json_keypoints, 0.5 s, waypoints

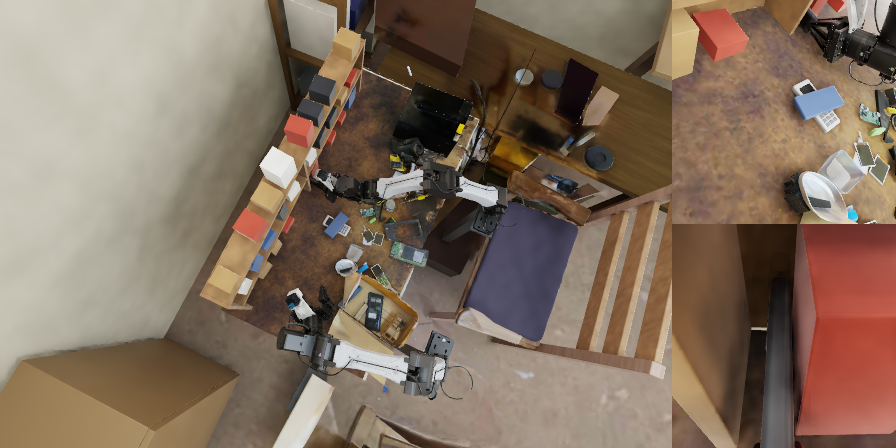R 651 -125 36, 90 -1 -43, -1 -100 1, 12. L 474 268 214, 40 -74 -53, -64 -65 42, 73. Camera 386 287 1325, 10 -22 -97, -91 -41 0
{"right": {"points": [542.7, -123.7, 86.8, 651.4, -108.8, 35.6, 651.2, -140.5, 35.8]}, "left": {"points": [426.0, 357.5, 277.3, 444.7, 238.0, 233.3, 504.1, 298.3, 193.9]}}

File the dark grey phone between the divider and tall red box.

{"right": {"points": [543.7, -122.8, 77.9, 651.8, -112.8, 25.9, 651.9, -132.8, 26.1]}, "left": {"points": [426.0, 357.5, 277.3, 444.7, 237.8, 233.5, 504.3, 298.5, 193.7]}}
